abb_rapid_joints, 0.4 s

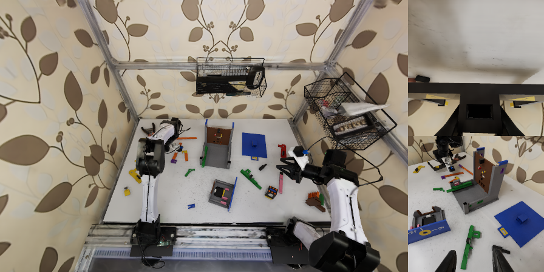R joints -26 59 52 -58 -62 -61, 245 -259 241, 57 70 -43, 78 -63 -1, 37. L joints -8 132 105 -63 -38 84, 454 351 59, 8 60 -80, -100 3 -7, 34. Camera -127 70 889, 63 1 -78, 1 -100 -1
T_ROB_R: MoveAbsJ [-25.6,59.0,52.0,-57.7,-61.6,-61.3], vmax, fine, tool0;
T_ROB_R: g_MoveTo 37.2;
T_ROB_L: MoveAbsJ [-8.0,131.8,105.4,-63.1,-37.5,83.8], vmax, fine, tool0;
T_ROB_L: g_MoveTo 33.8;

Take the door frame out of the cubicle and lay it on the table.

T_ROB_R: g_MoveTo 37.5;
T_ROB_L: MoveAbsJ [-7.4,133.8,107.1,-66.1,-38.6,85.4], vmax, fine, tool0;
T_ROB_L: g_MoveTo 23.1;
